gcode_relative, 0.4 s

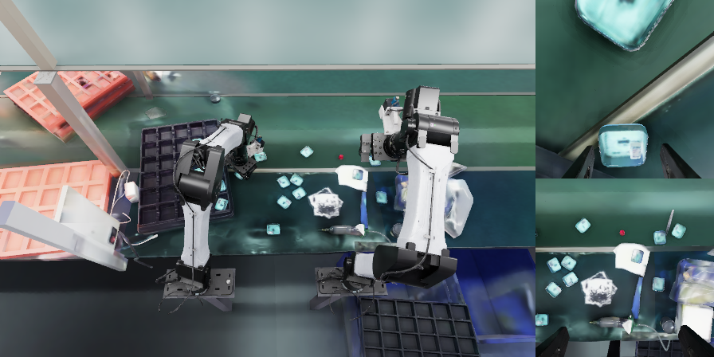R 277 -273 305, 44 1 -90, 0 -100 -1, 95. L 383 116 20, 0 0 -100, -68 -74 0, 58. Camera -150 35 929, 49 -2 -87, -1 -100 1

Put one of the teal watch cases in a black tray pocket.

T2 G91 G1 X-2.1 Y0.5 Z-6.3 A0.2 B0.7 C-0.1 S57.1
